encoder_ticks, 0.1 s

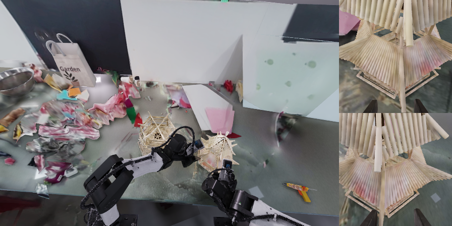R joints 57 47 24 -37 55 51, 211 -211 121, 84 -22 -49, -21 -98 7, 42. L joints -44 102 57 8 23 14, 291 -101 110, 25 -80 -54, -95 -32 2, 40. Camera -51 44 849, 64 0 -77, 3 -100 2
2696,2586,2324,1622,2678,2624,42,1542,3205,2699,2144,2311,2208,40

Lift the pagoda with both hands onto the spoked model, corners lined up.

2660,2591,2307,1732,2625,2565,42,1528,3224,2730,2157,2299,2197,41
